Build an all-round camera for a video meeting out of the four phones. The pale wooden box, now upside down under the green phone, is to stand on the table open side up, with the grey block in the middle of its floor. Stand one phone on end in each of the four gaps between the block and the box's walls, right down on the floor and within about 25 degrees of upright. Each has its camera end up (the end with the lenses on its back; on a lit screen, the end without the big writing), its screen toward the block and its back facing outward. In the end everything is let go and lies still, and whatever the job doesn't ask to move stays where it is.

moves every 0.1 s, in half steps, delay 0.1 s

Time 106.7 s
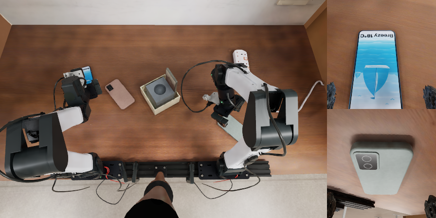C570 R574688307536587467569499572090 L415687347474561575595502531090

L496504495
L497504496
hold
hold
hold
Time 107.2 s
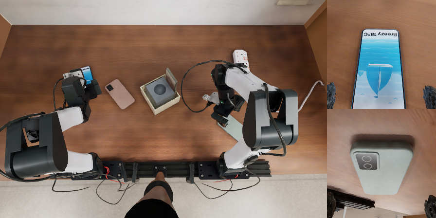C570 R574688307536587467569499572090 L414688346473561575595502533090

hold
L500518500
L497534501
L498530499
L500528500
L502520505
L501526503
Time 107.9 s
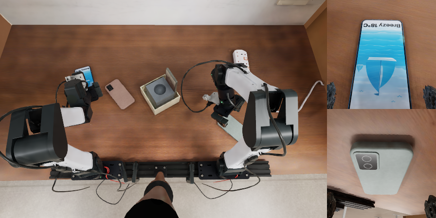C570 R574688307536587467569499572090 L413694346472561574594502533090

L503518499
L502514501
L502508505
L503514504
L504516502
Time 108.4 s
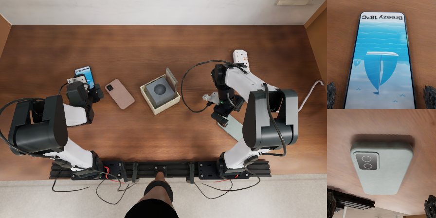C570 R574688307536587467569499572090 L413698346472562574594502534090

L503514504
L503510504
L503504504
L503502504
L504502502
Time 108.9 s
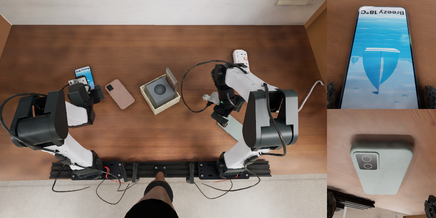C570 R574688307536587467569499572090 L413700346472561574594502534090

L504502502
L504502502
L504502502
hold
hold
hold
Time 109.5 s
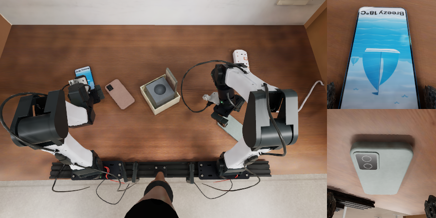C570 R574688307536587467569499572090 L413700346472561574594502534090

L502500501499500502460
L502500501499500502460
L497452519510500503460
L493404535519500506460
L503370540522506510460
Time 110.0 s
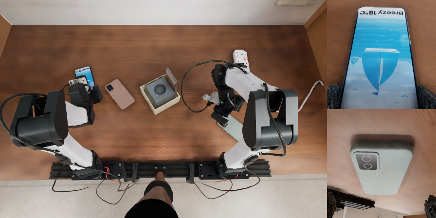C570 R574688307536587467569499572090 L414700345473563573594502533076

L512342554526510514490
L509358555529508513490
L522376551521516520490
L538398539508522527490
L548394537504530534490
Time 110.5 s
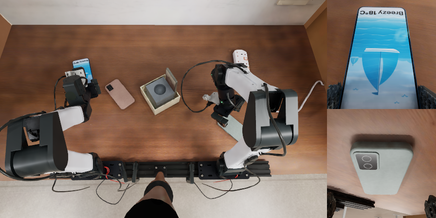C570 R574688307536587467569499572090 L416687347475561575596507527076

L549376545510532537490
L546370545512530541490
L549376540512530541490
L547382535509530541490
L545384531509530541490
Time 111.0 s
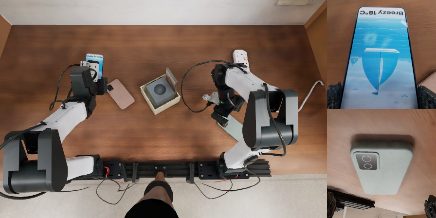C570 R574688307536587467569499572090 L428678349480564574596528501076

L545384531510528540490
L544384528510528540490
L544386524510528540490
L542386523510528540490
L543388521510528540490
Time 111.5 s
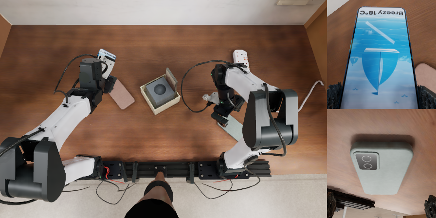C570 R574688307536587467569499572090 L439669350482567572582550474076

L541390520511528538490
L540404519507528538490
L540416519504528539490
L541418517502530538490
L541420517501530539490
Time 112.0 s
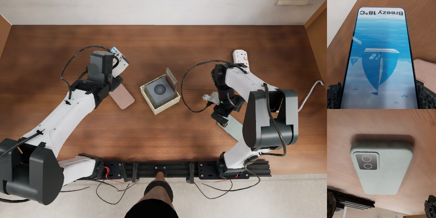C570 R574688307536587467569499572090 L446663350482569570562563454076

L541420517502530538490
L541418517504528539490
L539418517505528537490
L539420517503528536490
L537422516503528536490
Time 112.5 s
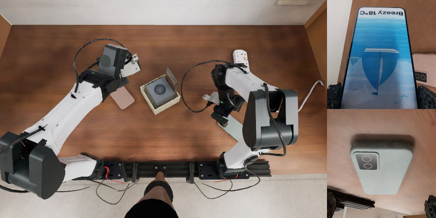C570 R574688307536587467569499572090 L455657350480572566529569434076

L538422514503530536490
L538424514502530538490
L538426514502530538490
L540426515503530536490
L538428514503530536490
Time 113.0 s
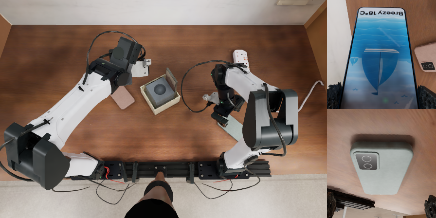C570 R574688307536587467569499572090 L462653350477573564499566424076

L538428514503530536490
L538428514502530535490
L539430512502530535490
L541432513502530535490
L541432513502530535490
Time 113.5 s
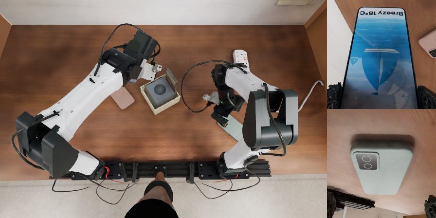C570 R574688307536587467569499572090 L471648350473574562464552422076

L539434512502530535490
L539434512502530535490
L539434512502530535490
L542436511502532535490
L542438511502532535490
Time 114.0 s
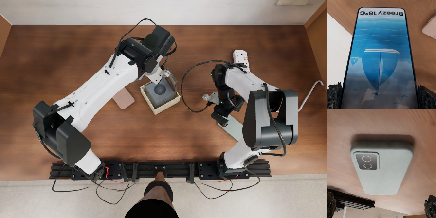C570 R574688307536587467569499572090 L479644351469574560437532429076

L541440509501532537490
L542442507499532536490
L544446503499534536490
L545450501497534535490
L530452503503524524490
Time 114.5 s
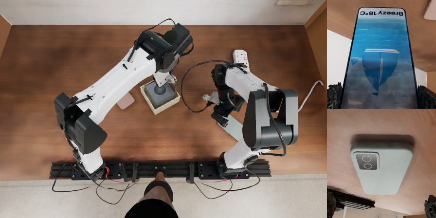C570 R574688307536587467569499572090 L487642350466573559419509442076

L515468501500512509490
L503476499496504498490
L504482497495502493490
L508486498495502488490
L503488499495500488490
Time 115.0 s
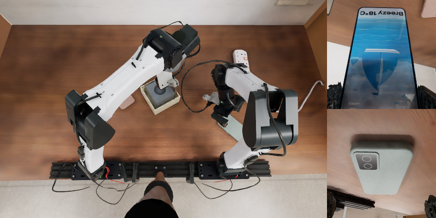C570 R574688307536587467569499572090 L491643349467576555414499450076

L499484502497498489490
L497482501499498493490
L497484501502498496490
L496482503
L498480504505498496490
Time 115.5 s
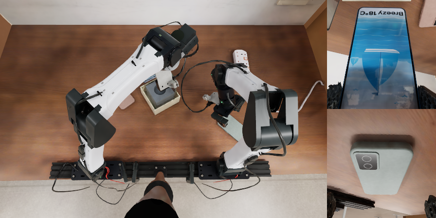C570 R574688307536587467569499572090 L491646348468580551414498450076

L495478504505498498490
L495478504505498498490
L495476504506498497490
L495476504506498497490
L495476504506498497490
